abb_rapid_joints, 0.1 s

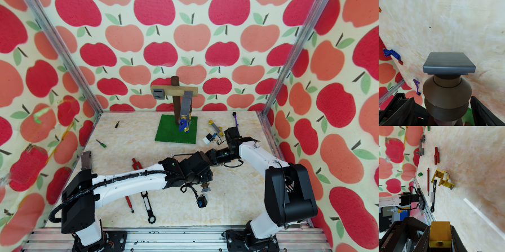R joints 10 95 60 -45 -60 -4, 279 -107 140, -4 87 -49, 32 -45 -83, 24. L joints -64 106 82 -32 -3 110, 220 -115 126, 31 -47 -83, -5 86 -51, 75. Camera -59 -56 798, 65 0 -76, 0 -100 0
T_ROB_R: MoveAbsJ [10.4,94.7,60.5,-44.7,-60.1,-4.1], vmax, fine, tool0;
T_ROB_R: g_MoveTo 24.1;
T_ROB_L: MoveAbsJ [-63.9,106.4,82.0,-31.8,-3.5,109.7], vmax, fine, tool0;
T_ROB_L: g_MoveTo 74.6;

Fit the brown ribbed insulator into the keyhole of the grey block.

T_ROB_R: g_MoveTo 0.0;
T_ROB_L: MoveAbsJ [-63.9,106.5,81.5,-31.8,-3.4,109.2], vmax, fine, tool0;
T_ROB_L: g_MoveTo 74.3;
